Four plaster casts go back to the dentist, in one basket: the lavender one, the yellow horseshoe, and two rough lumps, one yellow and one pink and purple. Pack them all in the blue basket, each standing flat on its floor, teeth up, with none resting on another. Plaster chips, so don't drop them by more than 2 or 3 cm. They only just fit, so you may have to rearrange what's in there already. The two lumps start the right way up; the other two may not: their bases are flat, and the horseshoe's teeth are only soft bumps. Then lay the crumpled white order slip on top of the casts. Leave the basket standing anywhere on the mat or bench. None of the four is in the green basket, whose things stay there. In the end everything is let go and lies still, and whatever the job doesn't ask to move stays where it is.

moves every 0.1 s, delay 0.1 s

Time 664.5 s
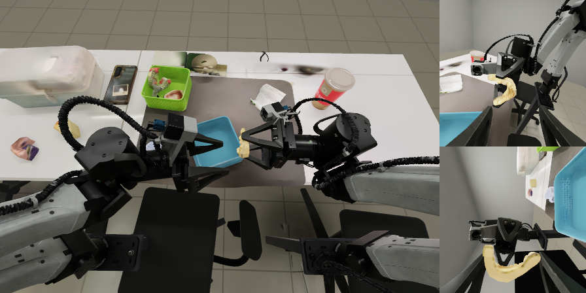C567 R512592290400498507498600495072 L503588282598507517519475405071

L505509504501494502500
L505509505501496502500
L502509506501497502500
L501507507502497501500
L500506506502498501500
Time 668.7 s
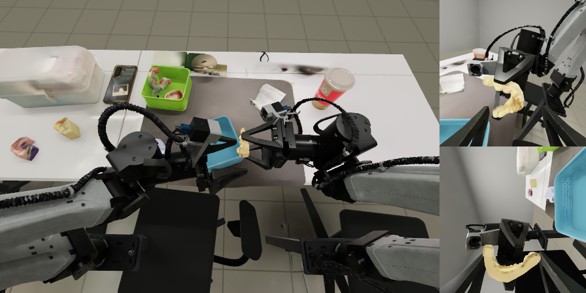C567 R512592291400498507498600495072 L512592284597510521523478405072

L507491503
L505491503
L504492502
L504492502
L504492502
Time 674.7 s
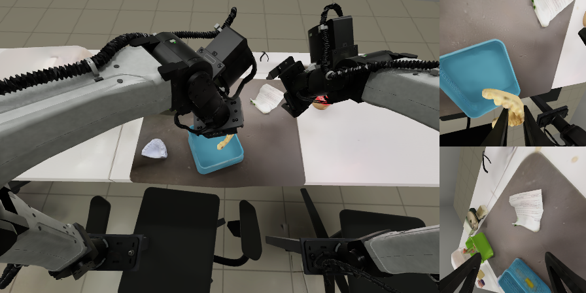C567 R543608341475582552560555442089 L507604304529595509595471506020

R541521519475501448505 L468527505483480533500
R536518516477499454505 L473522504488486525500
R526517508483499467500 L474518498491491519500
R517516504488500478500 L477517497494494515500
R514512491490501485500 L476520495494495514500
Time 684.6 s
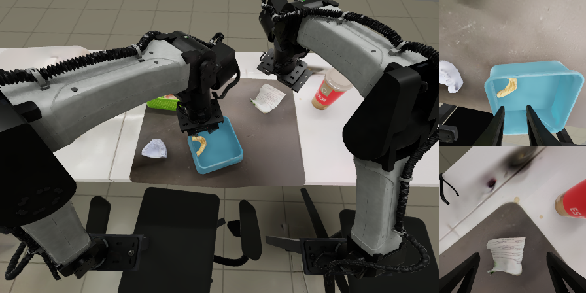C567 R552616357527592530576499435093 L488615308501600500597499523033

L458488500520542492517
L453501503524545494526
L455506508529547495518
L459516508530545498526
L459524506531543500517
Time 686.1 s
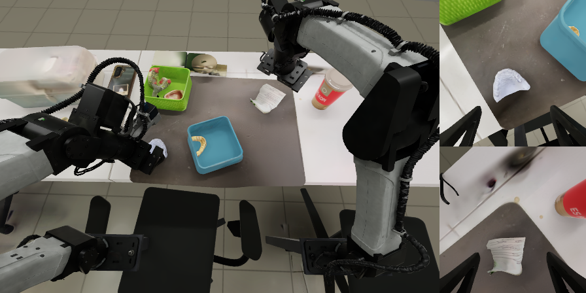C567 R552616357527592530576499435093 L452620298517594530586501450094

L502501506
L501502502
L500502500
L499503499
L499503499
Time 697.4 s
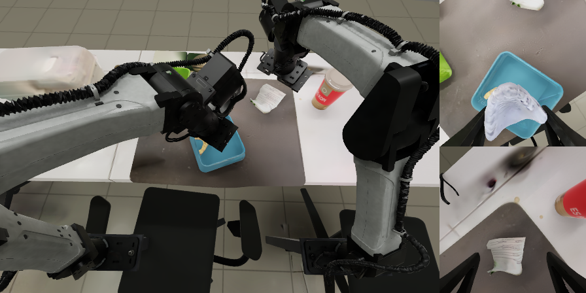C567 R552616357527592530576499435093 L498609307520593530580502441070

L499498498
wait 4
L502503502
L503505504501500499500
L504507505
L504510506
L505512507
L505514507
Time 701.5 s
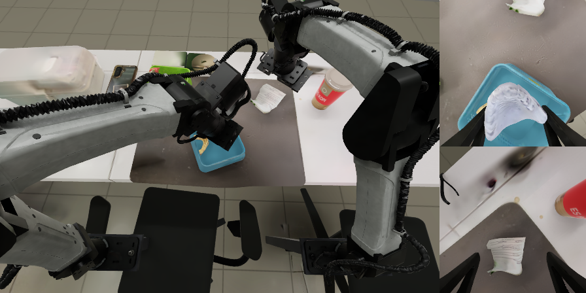C567 R552616357527592530576499435093 L502617311522592532581501441070

L505521513
L504521513
L504521513
L505520514
L505520514
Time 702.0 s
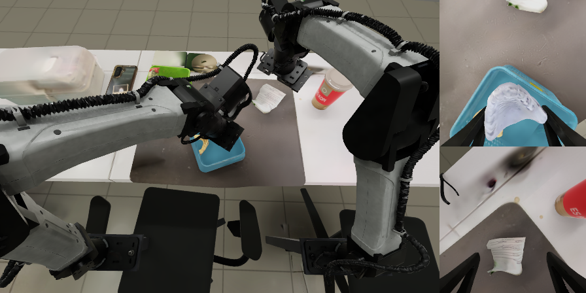C567 R552616357527592530576499435093 L503620312522592531581501441070

L504521513
L502521512
L501522511
L500524510500501501500
L498527508
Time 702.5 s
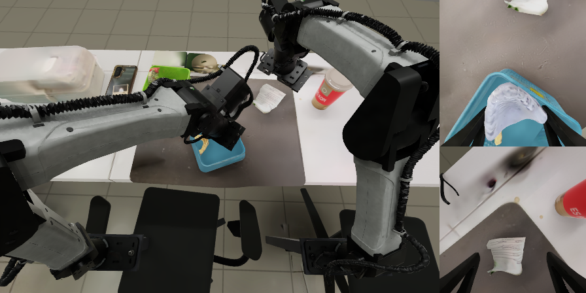C567 R552616357527592530576499435093 L505622314523592532581501441070

L497530506
L495531505498501502500
L494530504498501503500
L493532502497501503500
L492534501497501504500
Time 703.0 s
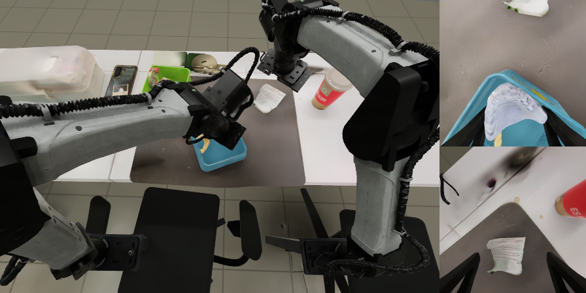C567 R552616357527592530576499435093 L505623315523592533581501441070

L491535500497501504500
L491533500497501504500
L492530501497501503500
L493527502498501503500
L493526502498501503500
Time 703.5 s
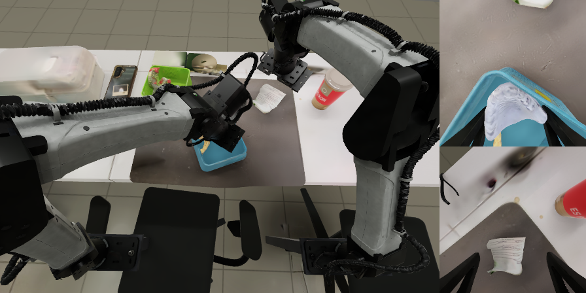C567 R552616357527592530576499435093 L505626314523592532581501441070

L493527502497501503500
L492527501497501503500
L493523501497501503500
L496513500
L501502501
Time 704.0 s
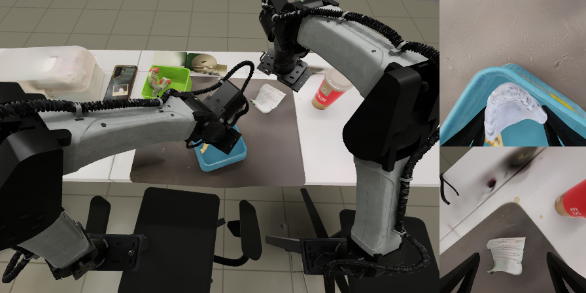C567 R552616357527592530576499435093 L503632314520593530581502441070

hold
hold
hold
hold
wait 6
L500501499500500500514
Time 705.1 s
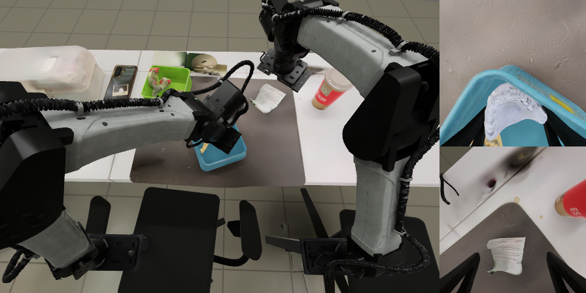C567 R552616357527592530576499435093 L503632315520593530580502440070

L500501499500500500507
hold
hold
hold
hold
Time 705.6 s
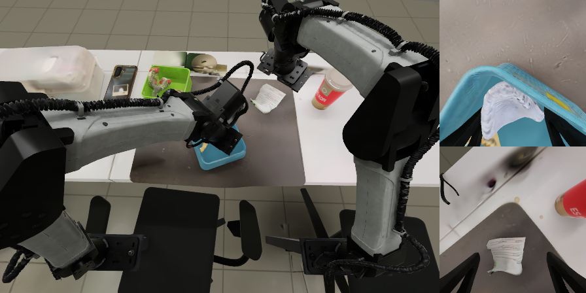C567 R552616357527592530576499435093 L503632315521593530580502440077

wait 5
L497480496499500502500
L495460494498500503500
L495442494498499502500
L498426498
L491421501504494496500
L481424502505490495500
L451449498504481496500
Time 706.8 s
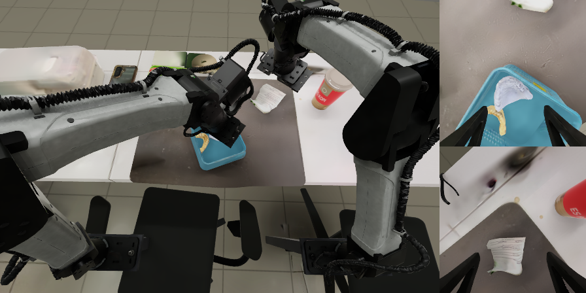C567 R552616357527592530576499435093 L502616314520594529581501441077

L427470498504473497500
L407487493503468499500
L404494492503467501500
L410491496505468500500
L413489498506469499500
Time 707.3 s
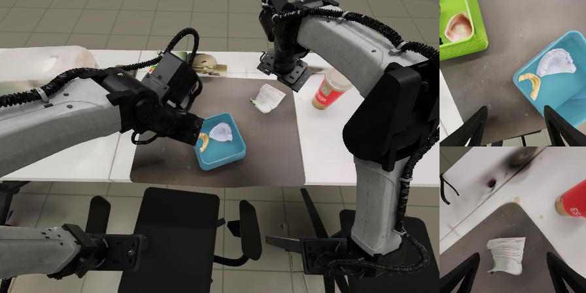C567 R552616357527592530576499435093 L473614310509594532595501469077

L413489498507470499495
L412491497507471500495
L413492497507471501500
L413492497507472502500
L413492498507473502500
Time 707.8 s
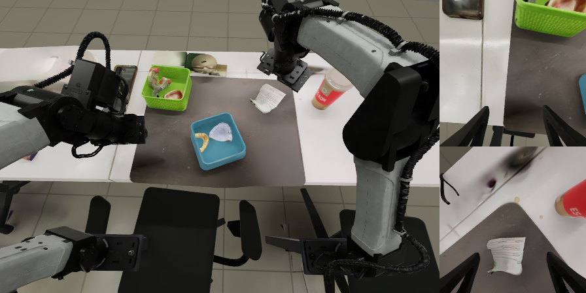C567 R552616357527592530576499435094 L433615307494594533599501515073

L412492497507474503500
L412492499506475503500
L412492502506475503500
L413493501506475503500
L412495501505475503500
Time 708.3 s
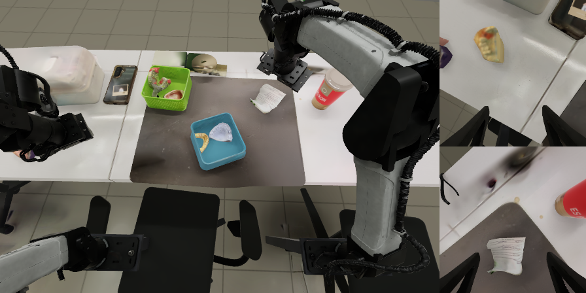C567 R552616357527592530576499435093 L399617303479593529585503552073

L411491503506475503495
L409488505506475504495
L419488506506478504500
L430489505505481504500
L454491503504488503500
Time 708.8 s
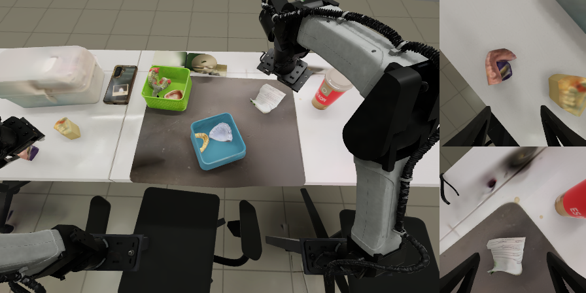C567 R552616357527592530576499435093 L364621299469594518559504581068

L470494501503492502500
L484492503503495502500
L489490505503497502500
L490488507503498502500
L490487507504498503500
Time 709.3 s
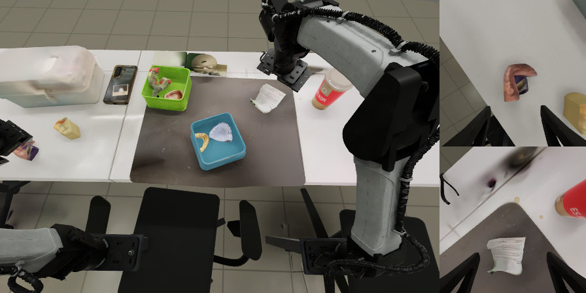C567 R552616357527592530576499435094 L359623297469594515555504584068

L490487507504498503500
L491487507504498502500
L492488506503498502500
L495492504502498501500
L499498501
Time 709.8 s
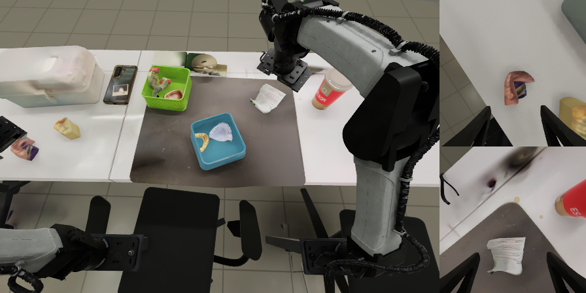C567 R552616357527592530576499435094 L356620299467593518554503584068

hold
L501501499
L501501499
L501501499
L501501498
L502501498
L502501498
L501501498
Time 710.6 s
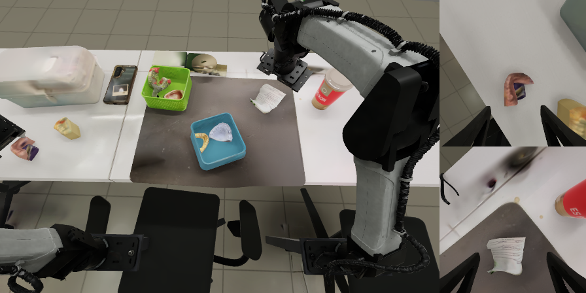C567 R552616357527592530576499435094 L356619300467593518553502585068

hold
hold
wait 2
L499513501501501501500
L497525501502502502500
L497533501
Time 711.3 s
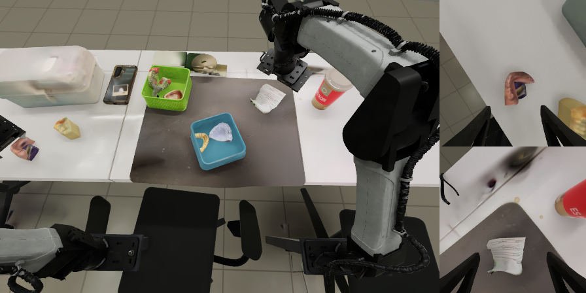C567 R552616357527592530576499435094 L356620299467593518552503585068

L498537500501502501500
L495529504501502502500
L492522508503502503500
L495515506502502503500
L499511502501502502500
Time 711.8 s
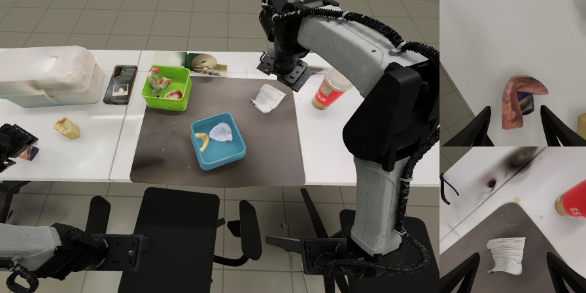C567 R552616357527592530576499435094 L354631300467593517551503586068

L502508500500503501495
L503507499500503501495
L503507499500503500491
L503507499500502501491
L503507499500502501491
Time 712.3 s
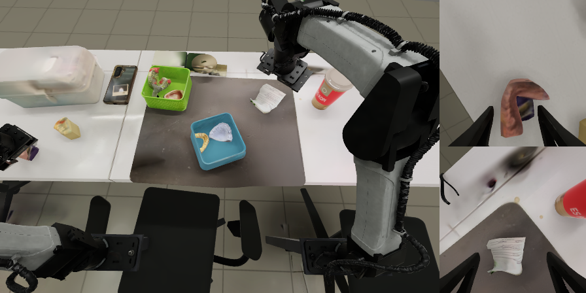C567 R552616357527592530576499435094 L354632300467593517552502586058

L503507498500502501491
L503506499500502500491
L501502500500502500491
L500500502501501501491
L500500501500501500491
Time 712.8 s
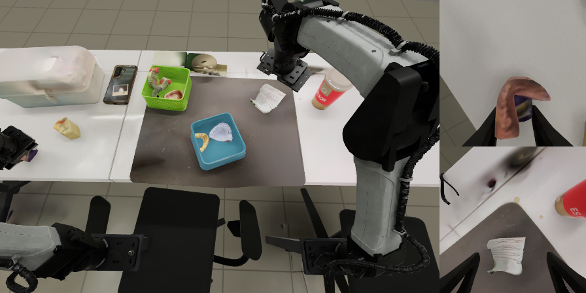C567 R552616357527592530576499435094 L355633299467593518553503585042

L500500500500500500495
L501500500500500500495
L501500500500500500495
L501500500500500500506
hold
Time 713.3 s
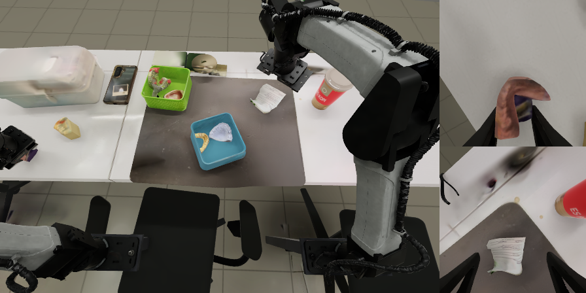C567 R552616357527592530576499435094 L355633300466592518553503585042

hold
L502484498499500499500
L504467497
L508456499499503499500
L511445502501505500500
L532449505501518501500
L555460503500529500500
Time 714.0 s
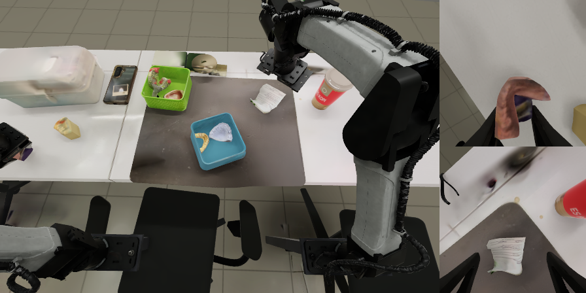C567 R552616357527592530576499435094 L356626299468593517555503583042

L579471503498539498500
L593480499496543496500
L594482498496544496500
L592481498497543497500
L591481498498543498500
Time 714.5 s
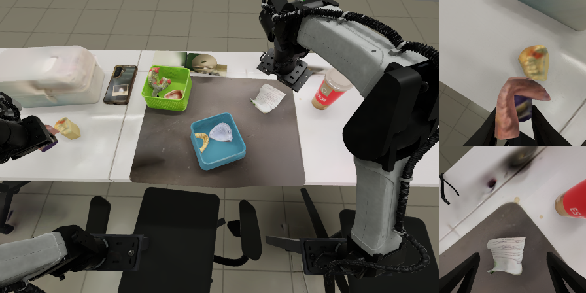C567 R552616357527592530576499435094 L385617302481594529588503548042

L590482498498542499500
L590480500499542499500
L588477502501542499500
L588480502500542499500
L588480504501542498500
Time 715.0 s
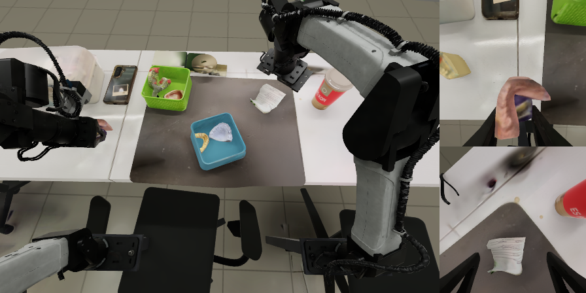C567 R552616357527592530576499435094 L420612305500594533600503492042

L589479507503543498500
L589482508502543498500
L590485506502544498500
L591484506503545497500
L590485503502545497500
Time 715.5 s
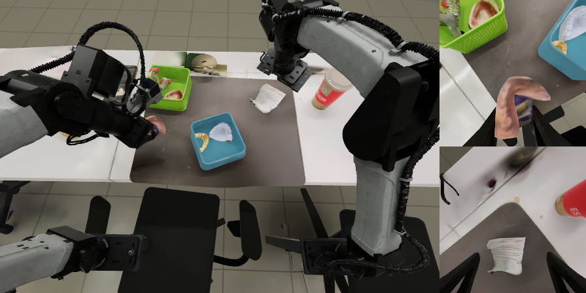C567 R552616357527592530576499435094 L456610307520594527578502438042

L590486501502545496500
L585486501501542496500
L579487499501539496500
L559490498500528497500
L541494496499519498500
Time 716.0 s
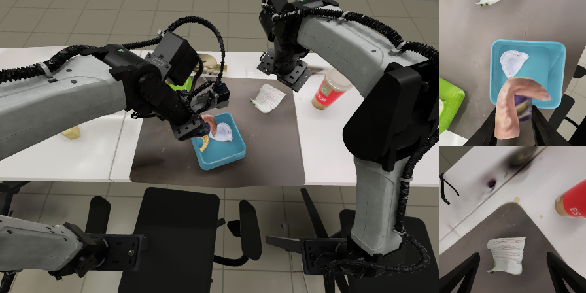C567 R552616357527592530576499435094 L490609311534593515536502407042

L521495494498511499500
L510493494498506499500
L506491494498504499500
L506490494498503499500
L506490494498503499500
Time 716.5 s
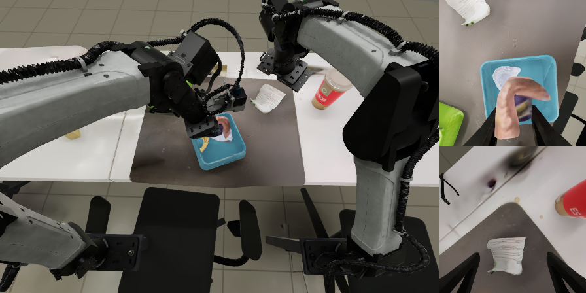C567 R552616357527592530576499435094 L497610311535593511525502403042

L506490495498503498500
L506492495499502498500
L503497495
L501499496
L500499499
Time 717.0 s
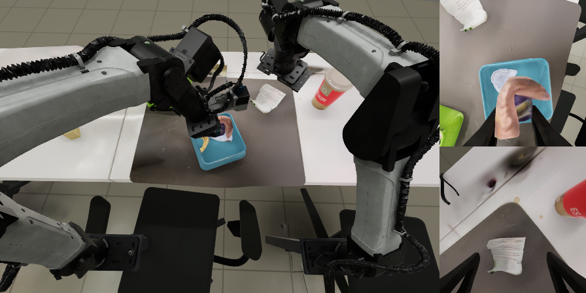C567 R552616357527592530576499435094 L498608309537593509523500403042

hold
L500498501
L500498501
L500498501
L500498501
L500498501
L500498501
L500498501
L500498501
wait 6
L501502501
L501504500
L502507500501498500500
L502508499
L503510498
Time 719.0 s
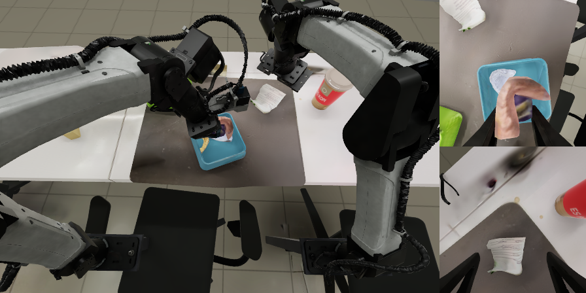C567 R552616357527592530576499435094 L499608309537592509523500403042

L501513496501498500500
L500513496
L499514496
L501511498502497500500
L501510498502497500500
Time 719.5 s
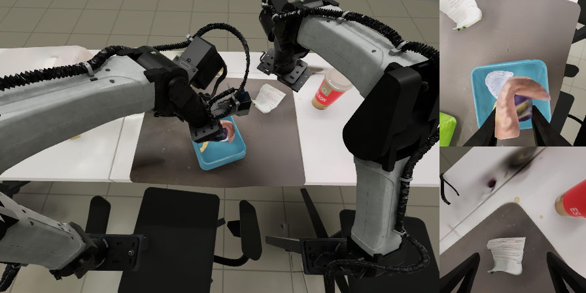C567 R552616357527592530576499435094 L500611308538592508524499403042

L500510498502497501500
L500510498502497501500
L499511499502497501500
L498512498502497501500
L498513498502498501500
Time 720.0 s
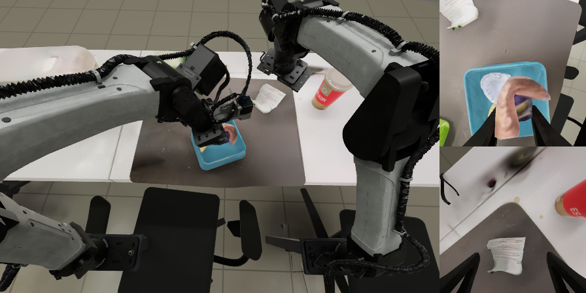C567 R552616357527592530576499435094 L501613306538592509525499403042

L499513498502498502500
L499510499502498502500
L499511500502498502500
L497514499502498502500
L496516498501498502500
